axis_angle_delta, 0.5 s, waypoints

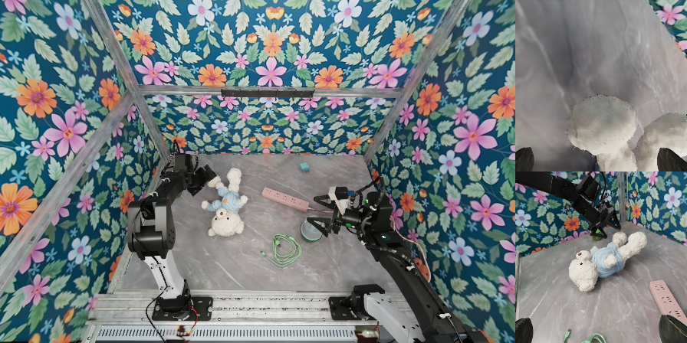R 248 -138 263, 39 90 -18, 89 -42 -16, 93. L 484 279 104, 55 -32 -77, 35 -74 57, 93. Camera -101 55 881, 64 -1 -77, 0 -100 1

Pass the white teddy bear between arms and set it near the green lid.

right position: 0.0 0.0 -0.2; rotation: -0.43 0.82 -0.37 0.5; gripper: 9.4
left position: -2.3 0.9 3.6; rotation: -0.09 0.53 -0.85 1.3; gripper: 9.3
